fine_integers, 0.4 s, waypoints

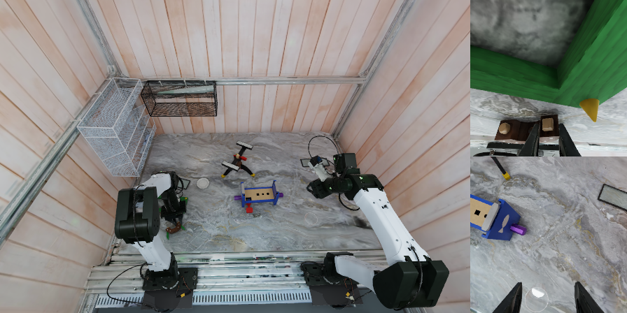R 285 -268 184, 48 22 -85, 42 -91 0, 52. L 210 306 22, -34 -8 -94, 24 -97 -1, 19. Camera -117 59 880, 63 -1 -78, -2 -100 0
28488,-26774,18362,-28499,-6234,-8116,5165,21002,30608,2247,30333,3769,-5507,1949

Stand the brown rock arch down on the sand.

27395,-19737,19533,-27277,-5880,-12748,5234,21406,29603,7590,30209,4072,-4836,476
